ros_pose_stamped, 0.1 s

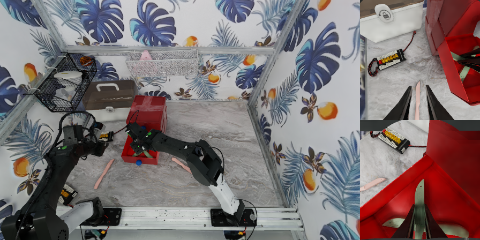R 326 157 110, 41 41 -81, 71 -71 0, 18. L 290 312 167, 62 -17 -77, -27 -96 0, 29. Camera -120 -64 872, 63 0 -78, 0 -100 0
right_pose: {position: {x: 0.3257, y: 0.1575, z: 0.1097}, orientation: {x: -0.880, y: -0.363, z: -0.284, w: 0.118}}
right_gripper: {position: 0.0182}
left_pose: {position: {x: 0.2902, y: 0.3123, z: 0.1672}, orientation: {x: 0.931, y: -0.127, z: 0.339, w: 0.046}}
left_gripper: {position: 0.0295}

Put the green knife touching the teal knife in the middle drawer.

right_pose: {position: {x: 0.3251, y: 0.1543, z: 0.1048}, orientation: {x: -0.882, y: -0.364, z: -0.276, w: 0.117}}
right_gripper: {position: 0.0000}
left_pose: {position: {x: 0.2901, y: 0.3123, z: 0.1672}, orientation: {x: 0.931, y: -0.127, z: 0.338, w: 0.046}}
left_gripper: {position: 0.0304}
